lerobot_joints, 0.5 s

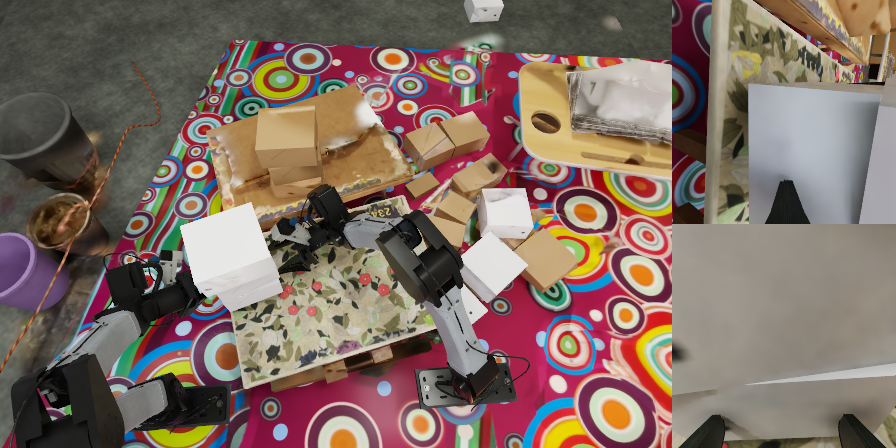R joints 35 133 80 4 -69 -39, 308 96 68, -33 90 -27, 94 31 -11, 67. L joints 15 75 22 -10 53 -26, 255 239 72, 47 -70 -54, 19 -51 84, 0. Camera -45 -33 933, 45 -2 -89, -7 -100 -1
{"right_j1.pos": 34.8, "right_j2.pos": 132.7, "right_j3.pos": 80.1, "right_j4.pos": 4.2, "right_j5.pos": -68.5, "right_j6.pos": -39.3, "right_grip.pos": 73, "left_j1.pos": 14.7, "left_j2.pos": 74.7, "left_j3.pos": 22.3, "left_j4.pos": -10.2, "left_j5.pos": 52.8, "left_j6.pos": -25.6, "left_grip.pos": 0}

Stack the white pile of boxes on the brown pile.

{"right_j1.pos": 36.4, "right_j2.pos": 129.4, "right_j3.pos": 80.4, "right_j4.pos": 3.9, "right_j5.pos": -68.7, "right_j6.pos": -38.8, "right_grip.pos": 74, "left_j1.pos": 13.4, "left_j2.pos": 75.0, "left_j3.pos": 24.9, "left_j4.pos": -10.4, "left_j5.pos": 56.1, "left_j6.pos": -25.3, "left_grip.pos": 0}
